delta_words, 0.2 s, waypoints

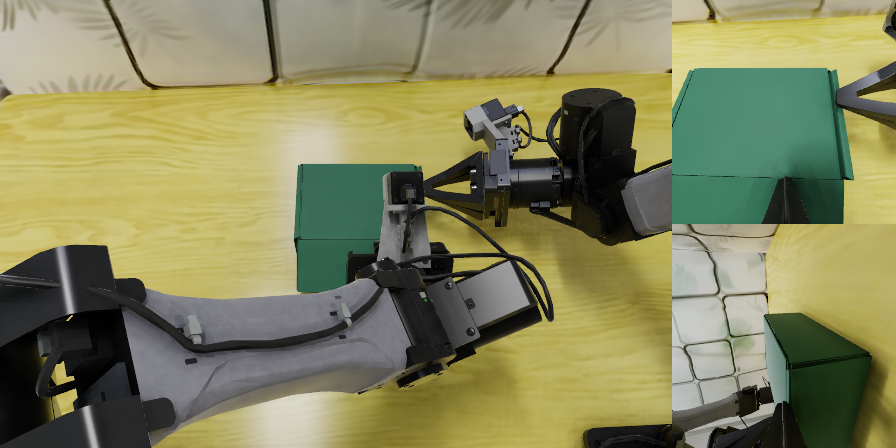R 119 566 310, -97 24 8, 24 97 -1, 0. L 64 560 233, -4 65 76, 100 3 3, 0. Camera 635, 1 91 42, 100 -1 0

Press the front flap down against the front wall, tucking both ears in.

R tipnear 1 L right 2 up 3 near 22 cw 2 tipright 1
